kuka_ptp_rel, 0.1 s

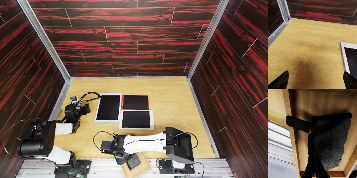R joints 82 100 67 -58 0 53, 41 -6 52, 0 -1 -100, 48 -88 1, 9. L joints 2 89 22 42 -5 -6, 384 332 74, 90 11 -42, 16 -99 6, 95. Camera -117 -64 875, 63 1 -78, 0 -100 -1

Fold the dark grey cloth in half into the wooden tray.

R: PTP_REL {A1 0.00, A2 -0.04, A3 -0.10, A4 0.02, A5 0.00, A6 -0.03}
R: GRIP(0.0)
